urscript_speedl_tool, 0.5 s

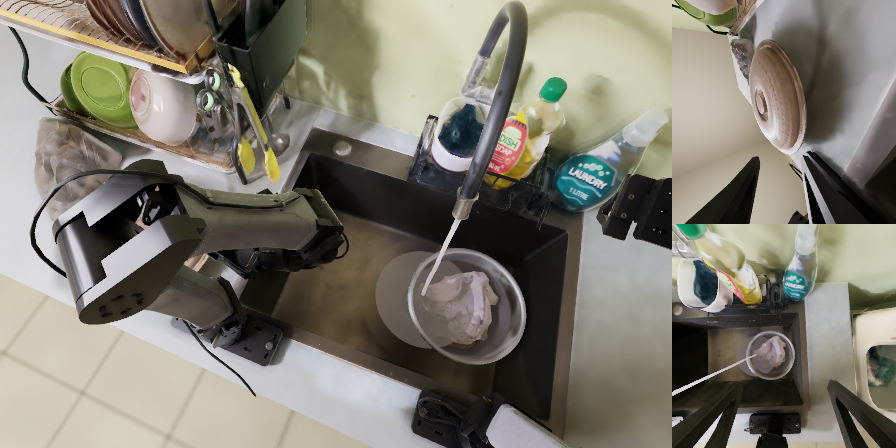R 374 388 187, 18 88 44, 92 0 -39, 92. L -210 596 241, -81 53 25, 50 85 -18, 46. Camera 907, 1 90 43, 100 -1 0

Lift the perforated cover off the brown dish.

speedl(in_tool([0.000, 0.000, 0.000, 0.00, 0.00, 0.00]), a=5) # right
rq_move(0) # right
speedl(in_tool([0.000, 0.049, 0.043, 0.10, 0.01, -0.01]), a=5) # left
rq_move(128) # left
